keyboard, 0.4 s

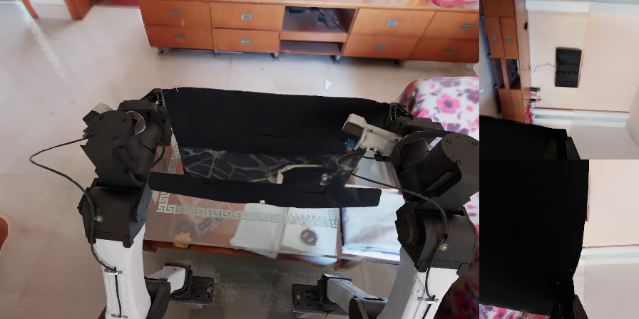R 295 376 369, 6 1 100, 7 -100 0, 8. L -161 375 405, 6 1 100, -5 -100 2, 8. Camera 975, 0 83 56, 100 0 0

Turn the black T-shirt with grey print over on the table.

R> d1 x8 L> f1 w1 x8
